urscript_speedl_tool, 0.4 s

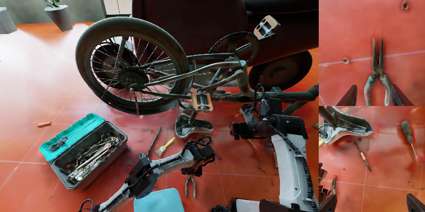R 374 569 370, -2 88 47, 100 -1 5, 94. L 157 831 281, 5 100 3, 98 -4 -17, 47. Camera 887, -1 72 69, 100 2 0

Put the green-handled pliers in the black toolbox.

speedl(in_tool([0.000, 0.000, 0.000, 0.00, 0.00, 0.00]), a=5) # right
rq_move(0) # right
speedl(in_tool([-0.003, 0.023, 0.008, 0.01, -0.01, -0.01]), a=5) # left
rq_move(126) # left
